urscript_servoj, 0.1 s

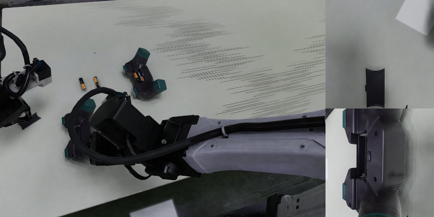R joints 53 96 49 -4 0 57, 249 21 61, 38 51 -77, 5 -85 -53, 37. L joints -17 108 76 -46 8 42, 370 174 63, 17 -19 -97, -86 -52 -4, 33. Camera 56 -9 562, 46 -24 -86, -25 -96 14
servoj([0.9260, 1.6841, 0.8542, -0.0625, 0.0082, 0.9916]) # right
rq_move(152) # right
servoj([-0.2929, 1.8888, 1.3282, -0.8019, 0.1461, 0.7264]) # left
rq_move(164) # left

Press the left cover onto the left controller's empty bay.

rq_move(170) # right
servoj([-0.2785, 1.9249, 1.3447, -0.7980, 0.1514, 0.7301]) # left
